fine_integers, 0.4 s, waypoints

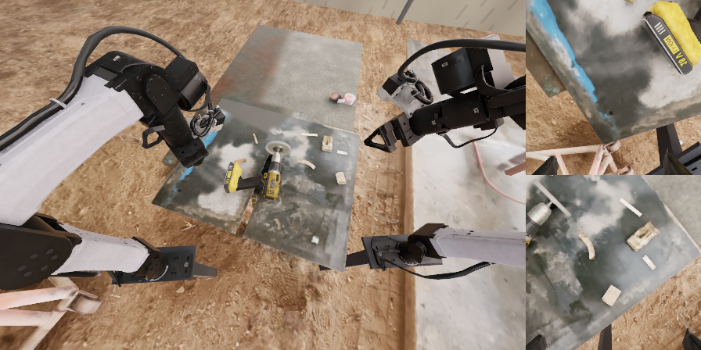R 263 -246 288, 46 25 -85, 53 -85 3, 92. L 259 253 238, 22 6 -97, -77 -60 -22, 73. Camera -48 83 648, 49 -5 -87, -5 -100 2
26264,-24643,28764,-27970,-8094,-8000,9180,25931,25309,23801,-26664,13174,-2597,7307

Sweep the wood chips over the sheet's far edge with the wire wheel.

25873,-19360,26441,-27054,-10290,-7893,9180,26205,28364,25640,-27968,10718,-3802,7800
